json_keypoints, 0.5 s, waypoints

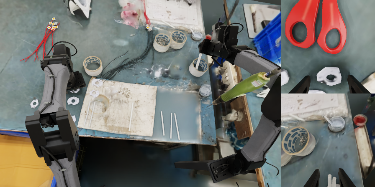R 568 -377 99, 69 -12 -71, -33 -93 -16, 34. L 510 287 16, 10 2 -100, 19 -98 0, 66. Camera 141 162 755, 34 -21 -92, -27 -96 12
{"right": {"points": [485.5, -361.7, 184.9, 577.1, -351.4, 103.4, 559.1, -401.6, 94.8]}, "left": {"points": [498.6, 285.2, 135.8, 518.6, 245.3, 16.4, 502.2, 329.3, 16.3]}}

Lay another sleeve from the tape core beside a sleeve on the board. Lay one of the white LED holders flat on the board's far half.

{"right": {"points": [484.7, -361.6, 183.1, 575.8, -351.2, 101.2, 557.7, -401.6, 92.6]}, "left": {"points": [499.2, 286.7, 147.9, 522.8, 245.6, 29.5, 506.3, 330.1, 28.2]}}
